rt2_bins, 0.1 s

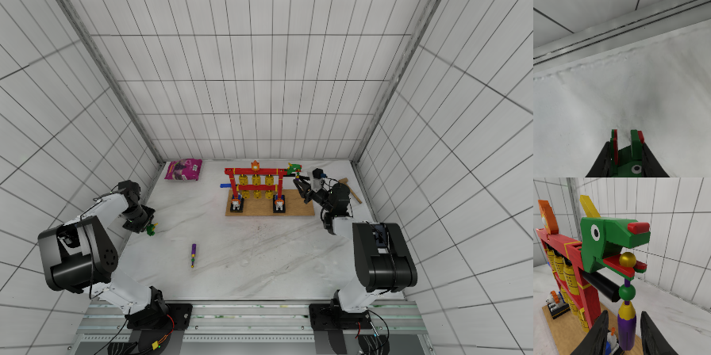R 436 -187 200, 73 68 -1, 68 -73 -2, 30. L 302 454 56, 7 19 -98, 96 -27 1, 28. Camera -47 -62 794, 64 1 -77, 0 -100 -1

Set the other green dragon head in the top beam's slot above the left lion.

0 128 128 128 128 128 128 172 128 128 128 128 128 128 216
